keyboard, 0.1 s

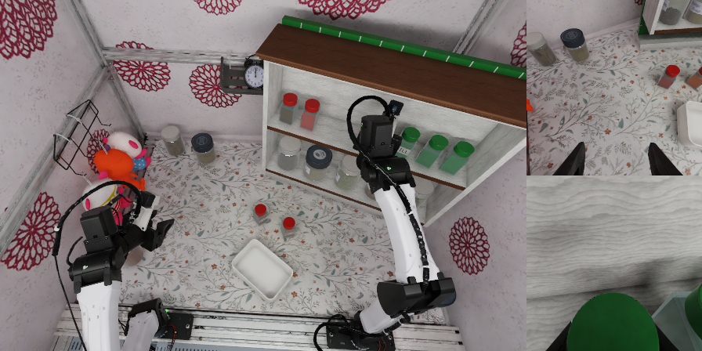R 335 573 535, 47 38 80, 86 0 -50, 54. L -272 714 342, 38 56 74, 88 1 -47, 57. Camera 982, 1 82 57, 100 -1 0

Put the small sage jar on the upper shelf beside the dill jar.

R> x22
